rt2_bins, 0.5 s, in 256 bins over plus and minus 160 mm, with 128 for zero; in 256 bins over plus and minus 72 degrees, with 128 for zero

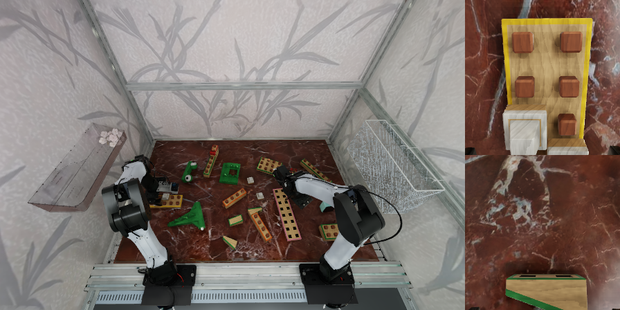R 317 -265 62, 28 -50 -82, -87 -50 1, 84. L 320 399 58, 1 -16 -99, -100 1 -1, 83. Camera -116 56 886, 64 0 -77, -1 -100 -1

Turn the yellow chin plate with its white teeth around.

0 128 128 128 128 128 128 27 124 125 101 127 130 128 25
